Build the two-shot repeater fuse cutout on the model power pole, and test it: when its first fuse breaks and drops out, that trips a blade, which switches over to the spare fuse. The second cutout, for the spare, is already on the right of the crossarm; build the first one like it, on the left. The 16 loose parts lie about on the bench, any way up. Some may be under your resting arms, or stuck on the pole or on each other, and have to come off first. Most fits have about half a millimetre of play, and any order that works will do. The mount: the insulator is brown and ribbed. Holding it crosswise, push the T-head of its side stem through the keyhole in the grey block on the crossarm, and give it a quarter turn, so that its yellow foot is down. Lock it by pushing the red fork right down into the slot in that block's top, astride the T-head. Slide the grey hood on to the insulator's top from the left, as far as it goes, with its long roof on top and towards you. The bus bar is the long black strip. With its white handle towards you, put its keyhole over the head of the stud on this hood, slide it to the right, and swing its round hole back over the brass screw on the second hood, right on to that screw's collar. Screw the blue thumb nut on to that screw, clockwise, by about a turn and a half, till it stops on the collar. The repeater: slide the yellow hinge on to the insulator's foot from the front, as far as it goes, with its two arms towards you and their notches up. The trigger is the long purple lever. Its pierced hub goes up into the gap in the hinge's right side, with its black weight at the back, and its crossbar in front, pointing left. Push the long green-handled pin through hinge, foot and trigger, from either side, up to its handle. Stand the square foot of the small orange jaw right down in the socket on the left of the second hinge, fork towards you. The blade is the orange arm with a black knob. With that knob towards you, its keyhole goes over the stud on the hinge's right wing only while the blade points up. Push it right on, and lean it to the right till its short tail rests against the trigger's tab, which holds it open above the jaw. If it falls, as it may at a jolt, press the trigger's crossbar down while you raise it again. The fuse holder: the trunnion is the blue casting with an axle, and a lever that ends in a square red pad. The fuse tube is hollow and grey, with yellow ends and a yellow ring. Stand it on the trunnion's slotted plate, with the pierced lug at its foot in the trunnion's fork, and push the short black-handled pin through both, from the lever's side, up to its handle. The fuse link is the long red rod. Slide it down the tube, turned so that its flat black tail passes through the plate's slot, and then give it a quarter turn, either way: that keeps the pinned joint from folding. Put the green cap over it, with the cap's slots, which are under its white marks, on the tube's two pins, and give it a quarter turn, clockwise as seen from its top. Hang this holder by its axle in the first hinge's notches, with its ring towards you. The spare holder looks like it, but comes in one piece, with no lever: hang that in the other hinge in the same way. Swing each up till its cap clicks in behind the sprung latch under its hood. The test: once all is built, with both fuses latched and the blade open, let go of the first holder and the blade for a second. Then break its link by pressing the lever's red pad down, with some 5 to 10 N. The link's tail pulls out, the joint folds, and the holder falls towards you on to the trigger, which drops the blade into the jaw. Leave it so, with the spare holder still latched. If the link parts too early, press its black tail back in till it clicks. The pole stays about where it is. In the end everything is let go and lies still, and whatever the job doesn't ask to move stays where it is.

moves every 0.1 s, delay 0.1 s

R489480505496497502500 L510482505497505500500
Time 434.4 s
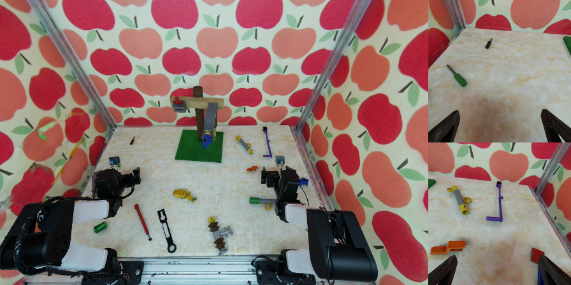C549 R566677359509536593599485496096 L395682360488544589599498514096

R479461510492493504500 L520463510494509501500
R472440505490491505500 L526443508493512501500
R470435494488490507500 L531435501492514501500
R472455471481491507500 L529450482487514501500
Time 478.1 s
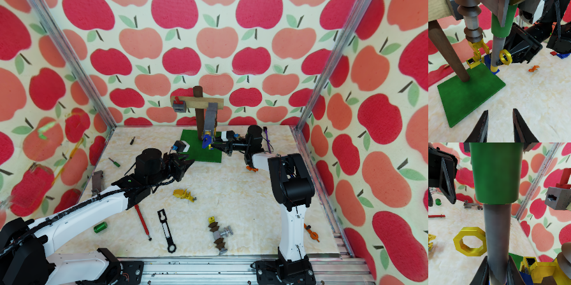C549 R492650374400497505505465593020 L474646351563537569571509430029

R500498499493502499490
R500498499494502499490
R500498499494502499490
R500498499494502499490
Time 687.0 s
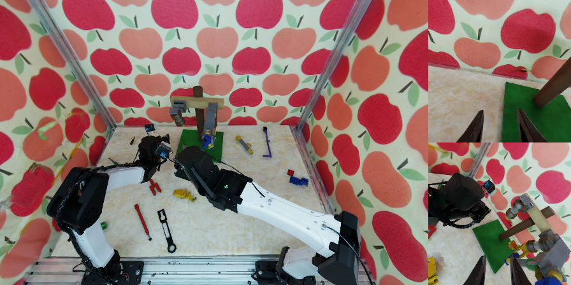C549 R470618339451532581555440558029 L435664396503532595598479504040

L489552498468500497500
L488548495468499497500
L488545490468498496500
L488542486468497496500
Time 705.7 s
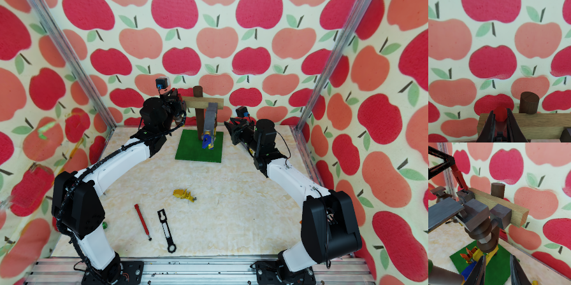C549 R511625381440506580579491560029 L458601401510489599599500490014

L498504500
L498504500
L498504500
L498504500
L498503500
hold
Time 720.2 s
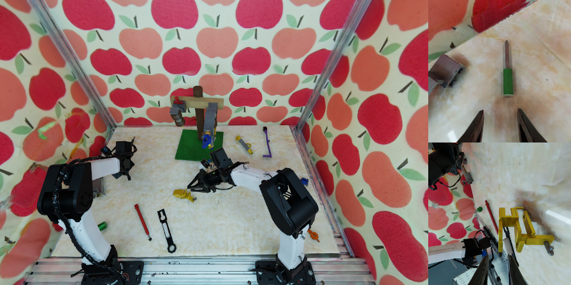C549 R471676333414549487550586495022 L376693370443572539558503581040

R499504493 L499487512506500501500
R499504493 L499487512506500500500
R499504493 L499487511505500500500
R499504493 L499488511505500500500
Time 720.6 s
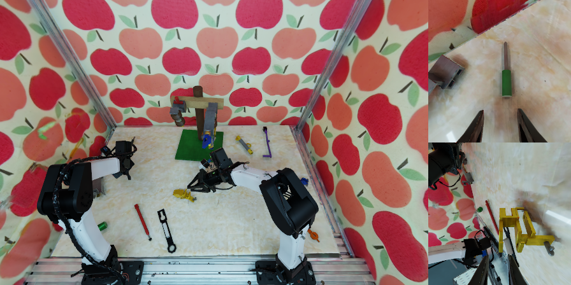C549 R471676333414549487550586495022 L376693370443572539558502581040

R500504493 L499488511505500501500
R500504493 L499488511505500501500
R501504494 L498488511505500501500
R501504494 L498488511505500501500
R501504494 L499488511505500501500
R501504494 L499488510505500501500
R501504495 L498488510505500501500
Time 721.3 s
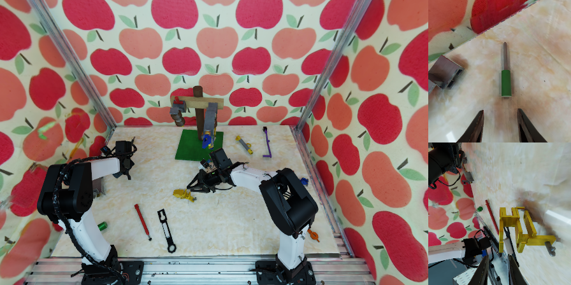C549 R471676332414549487550586495022 L376693370443572539558502581040

R501503496 L499488510505500501500
R500501498 L499488510505500500500
L499488510504500500500
L499488510504500500500
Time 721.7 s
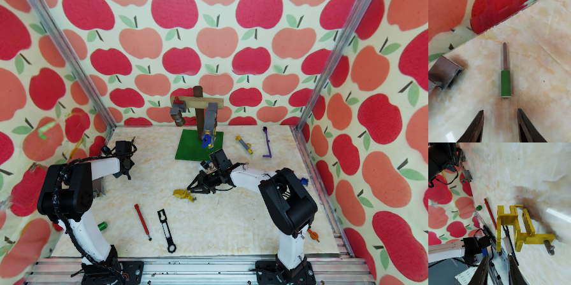C549 R471677332414549486550586494022 L376693370443572539559502581040

L498488510505500501500
R494504498 L498488510505499501500
R488508497 L498488510504499501500
R484510497 L498488510504499501500
R484510499501502500500 L498488510505499501500
R488507503501503500500 L498488509505499501500
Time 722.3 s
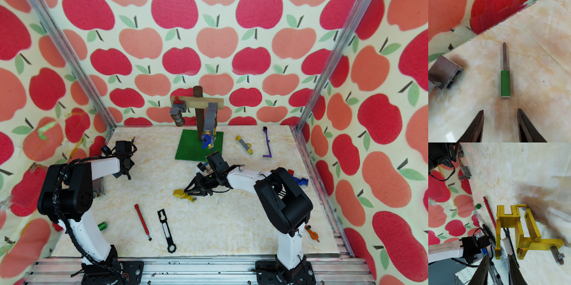C549 R467679329414548483550587494022 L376693371443572540559502581040

R491506505502504499500 L498488509504499501500
R492506506502504499500 L498488509504499501500
R493506506502503498500 L498488509505499501500
R493507505502503498500 L498488509505499501500
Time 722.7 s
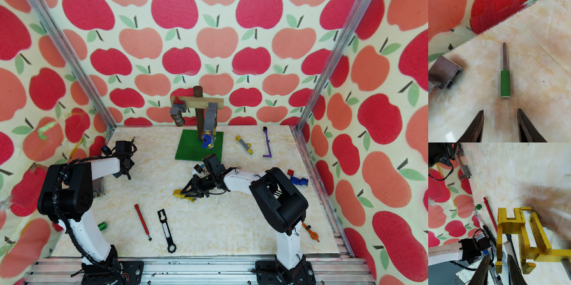C549 R464680329414547483549587494022 L376693371443572540559502581040

R493507506502503498500 L498488509504499501500
R493504506502503499500 L498488509504499501500
R495502507502503499500 L498488509505499501500
R497500508502503499500 L498488509505499500500
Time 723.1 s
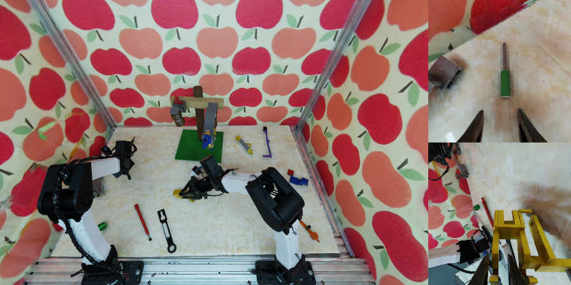C549 R462683328414548483549587494022 L376693371443572540559502581040

R498500508502503499500 L498488509504499501500
R498500508502503499500 L499488509504500501500
R499500508502503499500 L498488509504500501500
R499500508502503499500 L498488509504499501500
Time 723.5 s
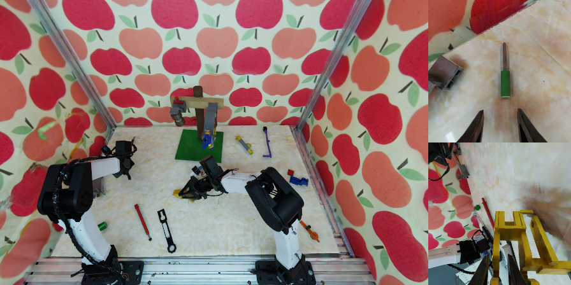C549 R462683328414548483549587494022 L376693371443572540559502581040

R499500508502503499500 L498488509504499501500
R499500507502503499500 L498488509505499500500
R499500507502503498500 L498488509505499500500
R499500507502503498500 L499488509505499501500
R499500507503503498500 L499488509504500501500
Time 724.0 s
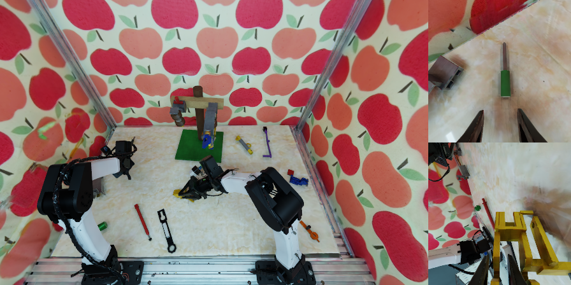C549 R462683328414547483549587493022 L376693371443572540559502581040

R499500507502502499500 L498488509504500501500
R499500507502502499500 L498488509505499500500
R500500507502502499500 L498488509505499500500
R500500507502502499500 L498488509505499501500
R499500507502502499500 L498488509504499501500
R499500507502502499500 L498488509504499501500
R500500507502502499500 L498488509504499501500
R500500507502502499500 L498488509505499500500
R500500507502502499500 L498488509505499500500
R499500507502502499500 L498489508504499501500
R500500507502502499500 L499489508504500501500
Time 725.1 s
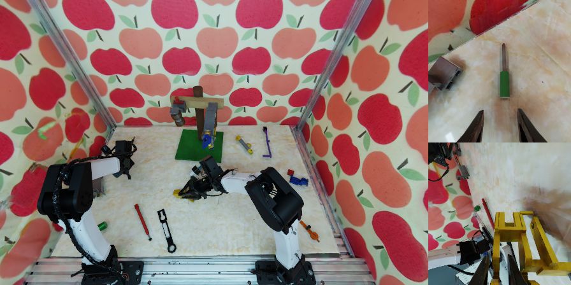C549 R461683328414548483549587494022 L376692371443572540559501581040

R500500507502502499500 L498489508504500500500
R499500507502502499500 L499490508504499500500
R499500507502502499500 L499490508504499500500
R500500507502502499500 L499490508504499500500
R500500506502502499500 L499490507504500501500
R500500506502502499500 L499491507504500500500
R500500506502502499500 L499491506503500500500
R500500507502502499500 L499492506503499500500
R500500507502502499500 L499491506503499500500
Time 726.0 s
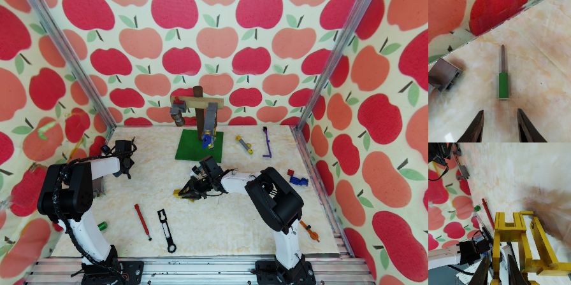C549 R461683328414548483549587494022 L376692371443572540559501581040

R500500506502502499500 L499492505
R500500506502502499500 L499494503
R500500506502502499500 L499495503
R500500506 L499495503
R500500505 L499495503
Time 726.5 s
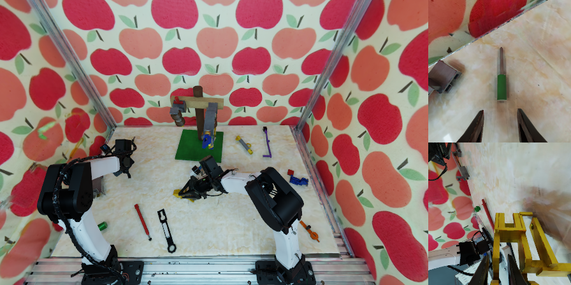C549 R461683328414548484549587494022 L376691372443571541559500581040

R500499505 L499495503
R499499503 L499495503
R499499503 L499495502
R500499503 L499496501
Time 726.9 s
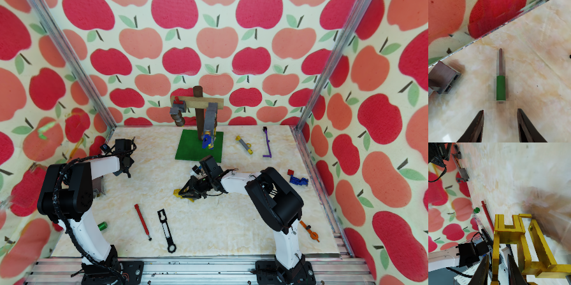C549 R461683329414549485550587494022 L376691373443571541558500581040

R500499502 L499497500
R500498502 L499498500
R499499502 L499498500
R500499502 L499498500
R500498502 L500498500
R500499502 L500498500
R499499502 L500498500
R500499502 L500498500
R500499502 L500498500
R500499502 L500498500
R500499502 L500498500
R499499502 L500498500
R499499502 L500498500
L500498500
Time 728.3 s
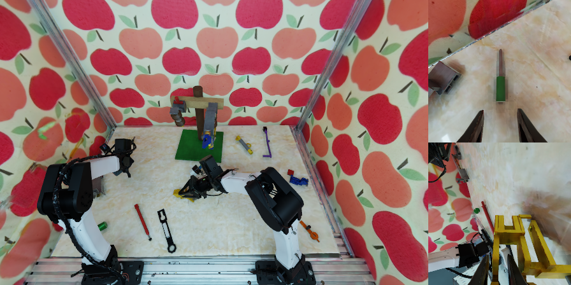C549 R461683329414549486550586494022 L375691373443571541558499581040

L500498500
hold
L500498500
L500498500
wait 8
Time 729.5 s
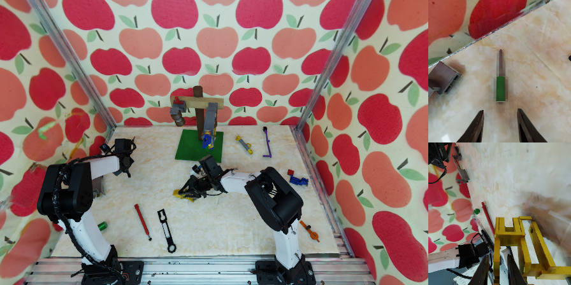C549 R461683330414549486550586494022 L375690373443571541558499581040

hold
hold
hold
R500499499500500500478
R500499499500500500478
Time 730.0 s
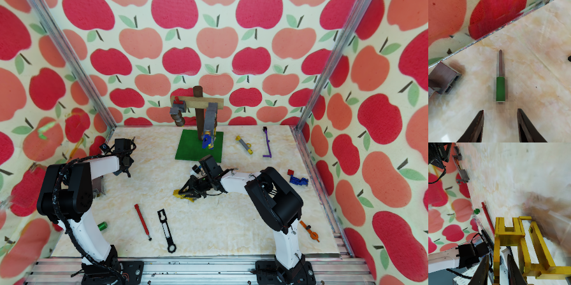C549 R461683330414549486550586494008 L375690373443571542558499581040

R500499500500500500492
R501501499499500500495
R501500499500500500495
R501500499500500500495
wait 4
L495505503500501499500
L491509507499502498500
L488513509
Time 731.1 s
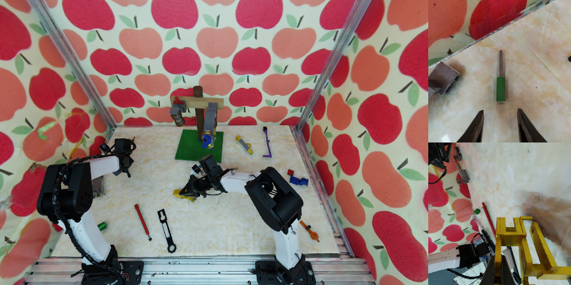C549 R461683330414549486550586494006 L374690373442571541557499582040

L489516512499502498500
L494521512499503498500
L498524510498504498500
L498522509498504497500
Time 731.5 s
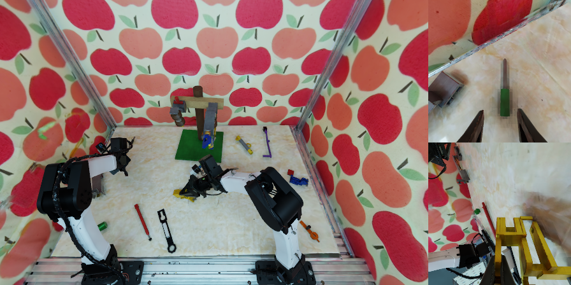C549 R461683330414549486550586494006 L371691375442570541557499582040

L498519509499503498500
L497519510499503498500
L498519510499503498500
L498519509499503498500
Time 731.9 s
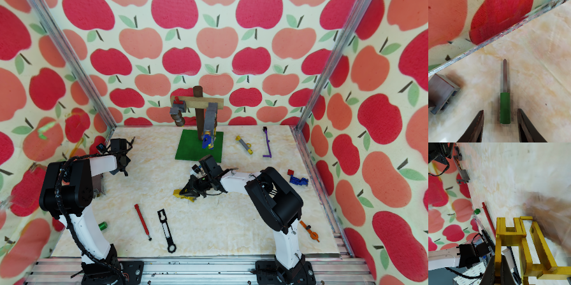C549 R461683330414549486550587494006 L369693376442570541557499582040

L499517507499503498500
L501515506499503498500
L502514506498503497500
L502514505498503497500
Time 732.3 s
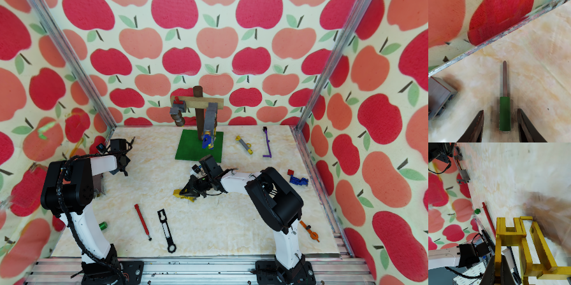C549 R461683330414549486550587495006 L368694376442570541557499582040

L502515505498503497500
L502517502497503498500
L502517502497503498500
L502517502497503498500
L502517502497503498500
L502517502497503498500
L502517502497503497500
L502517502497503497500
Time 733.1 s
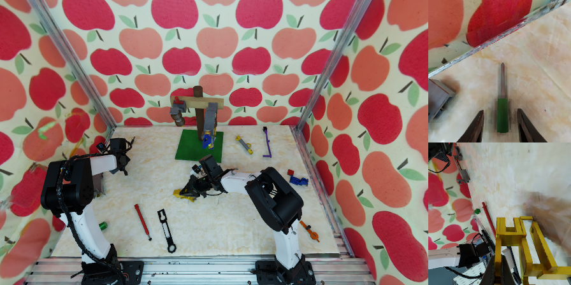C549 R461683330414549486550587495006 L368693377442570542557498582040

L502517502497503497500
L503517502497503498500
L503517502497503498500
L502514502498502498500
L502509503
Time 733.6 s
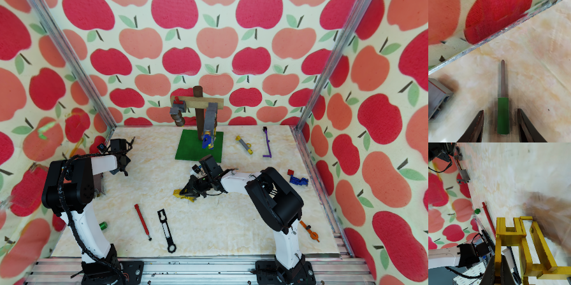C549 R461683330414549486550587495006 L368696377443571541558499582040

L502508503
L502508503
L502508503
L502508503
L502508503
L501507502
L501505502
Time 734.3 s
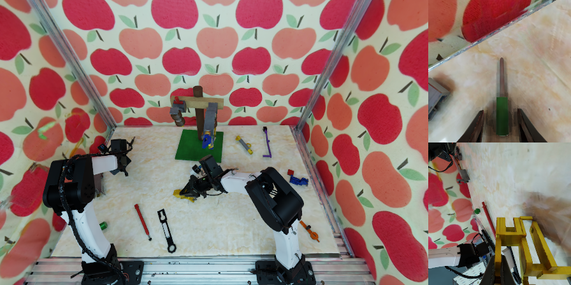C549 R461683330414549486550587494006 L369697377444572541558499581040

L500501501
hold
hold
hold
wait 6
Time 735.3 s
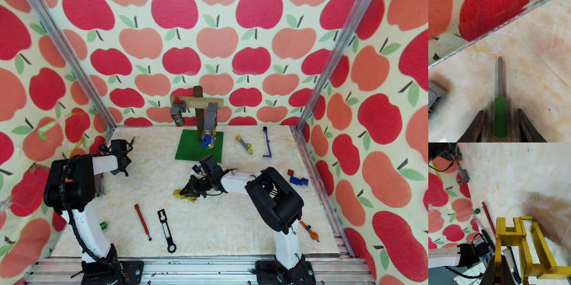C549 R461683330414549486550586494006 L369698378445572542559498581040

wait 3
L500501500500500500461
L500501500500500500461
L500501500500500500482
L500501500500500500488
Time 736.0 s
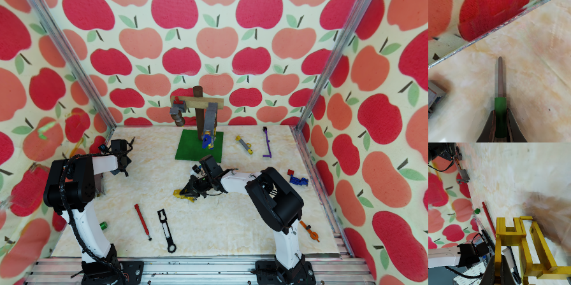C549 R461683330414549486550586494006 L369698378445572542559498581014

L500501500500500500488
L500501500500500500488
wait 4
R501487501 L500487499
R501473502 L500473499
R499463502501500500494 L502463501500501499490
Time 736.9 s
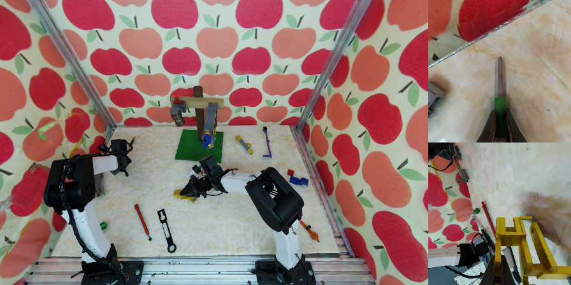C549 R462682328415550485552585492006 L369697378445572541559499581014

R495453504505500502494 L504454503502502498490
R489459513516502503494 L512461513508507494490
R486471519524503502494 L521475521511512489490
R483483523530504501494 L528488525513517486490
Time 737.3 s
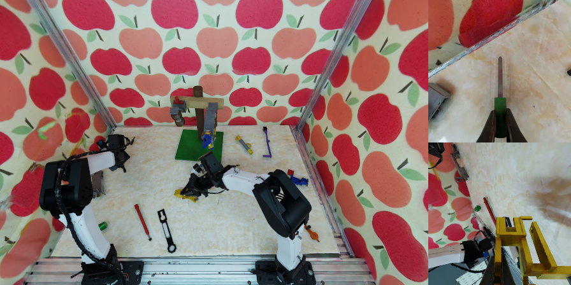C549 R463677328417554487555583494006 L371690380450573546562493578014

R482488526533504500494 L532492529515519485490
R482486530535505501494 L535490529516521485490
R482484534536506502494 L537488529517522485490
R483480534533506503494 L533487525516519487490
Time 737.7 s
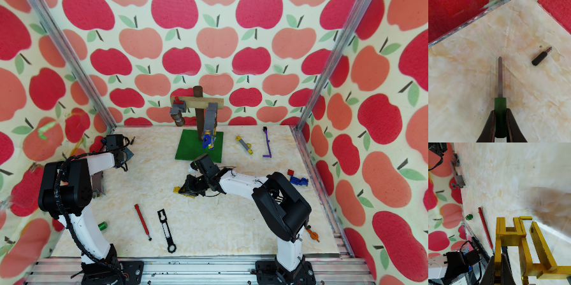C549 R460680331421561502560579511006 L380691388471573562573475564014

R483477533530505505494 L528486520514517489490
R484476531527505505494 L524487517512514491490
R484477529525504505494 L522488515511514492490
R482476532528505504494 L527487515513516492490
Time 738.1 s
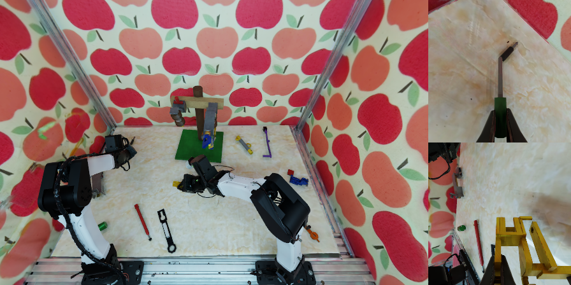C549 R458679337422560516563574524006 L387688393487568573577461550014

R480476536531506503494 L532487515514520490490
R478474541534508503494 L537485514516522490490
R477473545536509503494 L539482514517524490490
R477468548537510503494 L540479510518525490490
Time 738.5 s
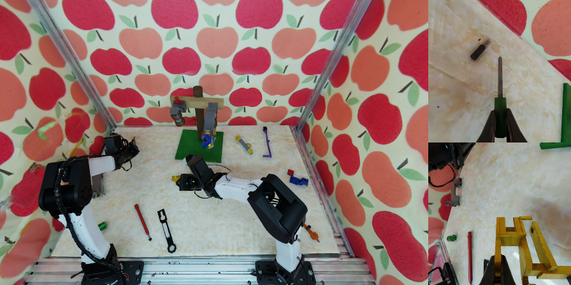C549 R456680342426559532567564537006 L395686397507559581580449531014

R476461550538510504494 L540477508519526491490
R476455551538511504494 L540475504519526491490
R477452551538512505494 L539474502519526492490
R478451548537513504494 L539473497519527493490
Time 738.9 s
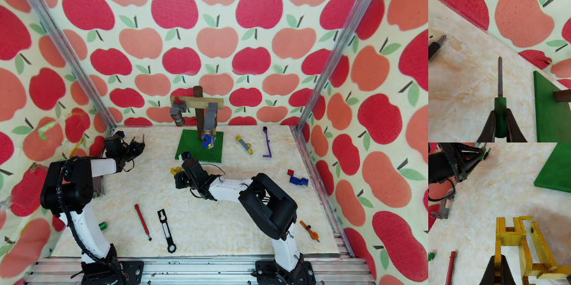C549 R452679351431552551572549548006 L405682399530545584579438505014

R480451546537514504494 L538472494520527494490
R483450544536515504494 L537473489520528495490
R485449542535516504494 L536474486520528495490
R488448539534518504494 L535475481520528496490
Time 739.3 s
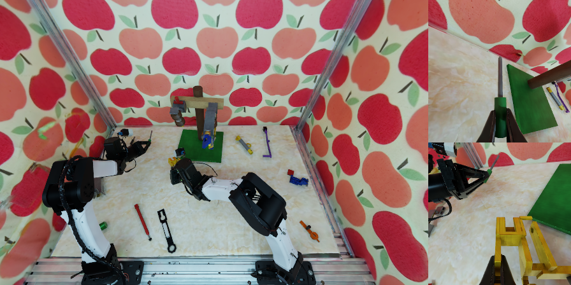C549 R448676359438542566578533552006 L413677398549531581574435480014

R490447537534519504494 L534475478519528496490
R493448533533520504495 L532476474519529497490
R496449531532521504495 L531477471520529498490
R500451527530523504495 L528481467520529499490
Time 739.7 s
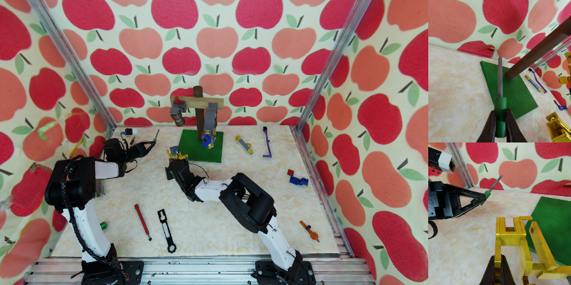C549 R445671368451525584587513547006 L423671392571515569561438451014

R503452524529524505494 L527484464519529499490
R506455519527525505495 L520487472515521500490
R509459515525526505494 L513490480510514500490
R512463510522528505494 L508492487507508501490
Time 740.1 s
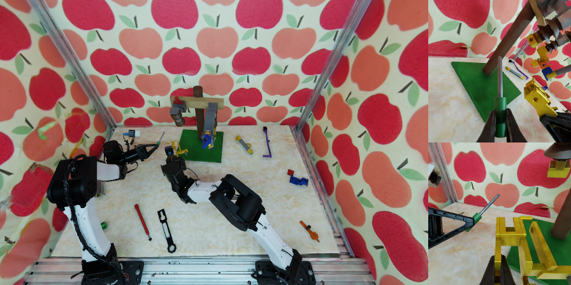C549 R445668373469509595595499532006 L428668385583506555548445432014

R515468506520529506495 L505494491504506501490
R518473501517529506494 L504496493503504500490
R521479497515530507495 L503496494502503500490
R519481497512523508494 L503497495502503500490
